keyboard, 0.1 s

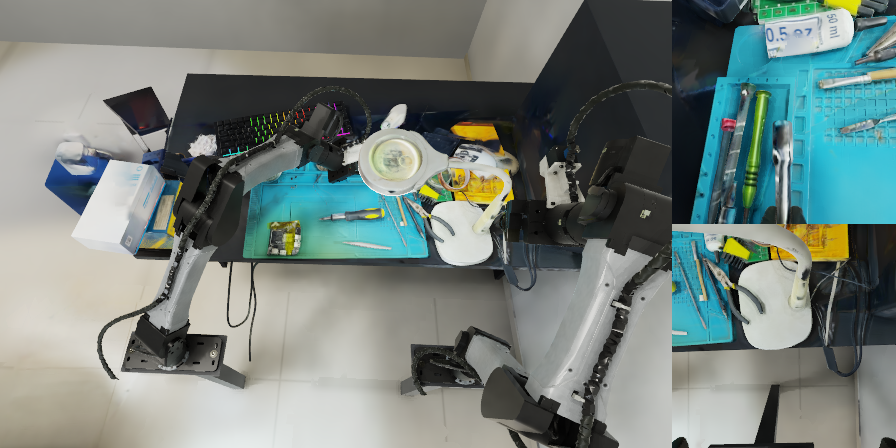R 336 550 293, 3 89 46, 100 0 -6, 93. L 69 791 577, 68 71 18, 9 17 -98, 8. Camera 849, 1 88 47, 100 -1 0

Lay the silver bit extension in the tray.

L> d7 w6 x5
